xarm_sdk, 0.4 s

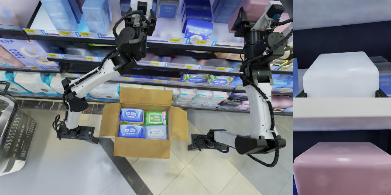R 395 -379 569, 96 0 27, 1 -100 -1, 74. L 406 31 538, 97 2 22, 4 -100 -9, 71. Camera -149 -21 966, 39 1 -92, 7 -100 2
right.set_servo_cartesian([395.5, -379.2, 569.5, -2.5, -74.4, -177.2])
right.set_gripper_position(669)
left.set_servo_cartesian([406.5, 31.4, 538.4, -21.7, -76.0, -156.5])
left.set_gripper_position(641)

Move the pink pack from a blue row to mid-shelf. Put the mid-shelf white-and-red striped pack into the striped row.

right.set_servo_cartesian([330.5, -359.2, 575.2, -0.6, -72.4, -179.9])
right.set_gripper_position(576)
left.set_servo_cartesian([367.5, 76.6, 582.4, -4.7, -72.1, -175.2])
left.set_gripper_position(541)
